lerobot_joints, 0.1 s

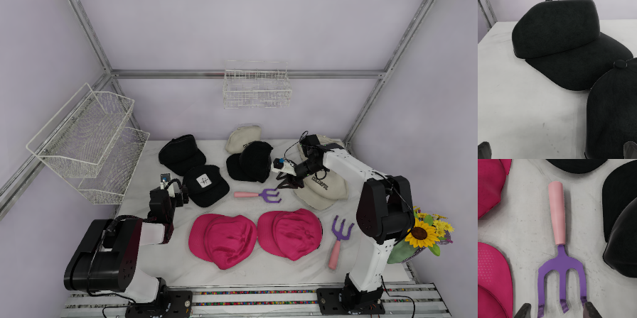R joints 11 114 90 -55 -40 -72, 388 -117 118, 2 66 -75, 100 -4 -1, 37. L joints 1 92 21 48 -8 2, 390 328 81, 91 14 -39, 12 -99 -7, 94. Camera -56 60 796, 64 -1 -76, -1 -100 1
{"right_j1.pos": 11.0, "right_j2.pos": 114.1, "right_j3.pos": 90.4, "right_j4.pos": -54.7, "right_j5.pos": -40.3, "right_j6.pos": -72.4, "right_grip.pos": 40, "left_j1.pos": 0.6, "left_j2.pos": 91.5, "left_j3.pos": 21.4, "left_j4.pos": 47.5, "left_j5.pos": -8.4, "left_j6.pos": 1.7, "left_grip.pos": 100}

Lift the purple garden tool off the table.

{"right_j1.pos": 13.4, "right_j2.pos": 116.9, "right_j3.pos": 88.2, "right_j4.pos": -47.8, "right_j5.pos": -41.2, "right_j6.pos": -70.2, "right_grip.pos": 37, "left_j1.pos": 0.6, "left_j2.pos": 91.5, "left_j3.pos": 21.4, "left_j4.pos": 47.5, "left_j5.pos": -8.4, "left_j6.pos": 1.7, "left_grip.pos": 100}
